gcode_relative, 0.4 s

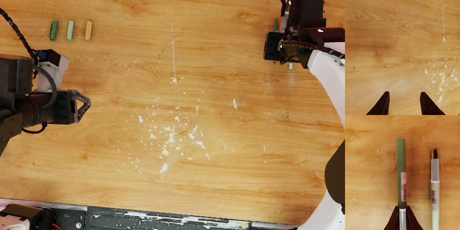R 495 -246 29, 36 1 -93, 0 -100 -1, 9. L 284 224 117, 35 -35 -87, -1 -93 37, 44. Camera 157 -4 754, 18 2 -98, 9 -100 0

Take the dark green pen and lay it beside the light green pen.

T1 G91 G1 X-0.4 Y0.1 Z0.6 A0.2 B-0.1 C0.1 S0.0
T2 G91 G1 X-0.1 Y-0.1 Z0.4 A-0.1 B0.0 C0.0 S45.2
